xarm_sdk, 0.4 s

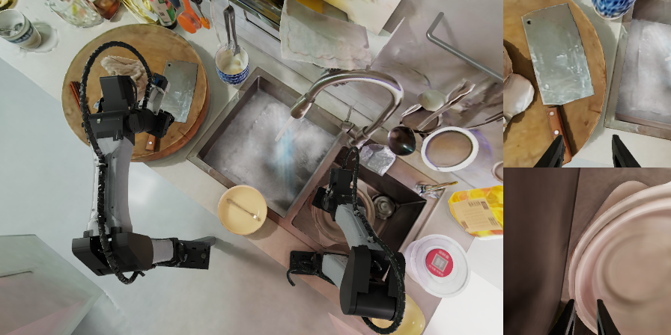R 206 -245 -23, 15 -2 -99, -35 -94 -3, 22. L 385 261 210, 46 -17 -87, -35 -94 0, 46. Camera 101 -3 952, 20 1 -98, 7 -100 0
right.set_servo_cartesian([205.6, -244.7, -23.0, -178.0, -8.7, -20.9])
right.set_gripper_position(202)
left.set_servo_cartesian([384.7, 261.3, 209.6, 180.0, -29.3, -20.4])
left.set_gripper_position(416)

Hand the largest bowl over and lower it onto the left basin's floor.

right.set_servo_cartesian([202.3, -242.1, -34.1, -177.4, -8.5, -20.6])
right.set_gripper_position(208)
left.set_servo_cartesian([384.8, 261.5, 209.5, 180.0, -29.3, -20.3])
left.set_gripper_position(421)
